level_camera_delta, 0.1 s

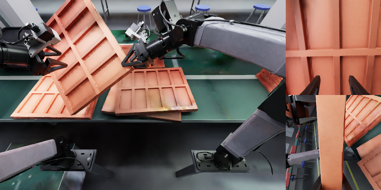R -61 259 343, -90 42 -14, 27 76 59, 24. L -300 247 360, 45 60 66, 50 43 -75, 50. Camera 551, -1 79 62, 100 1 0

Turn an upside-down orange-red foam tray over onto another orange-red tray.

R500500500500500500476 L502508506499500499499
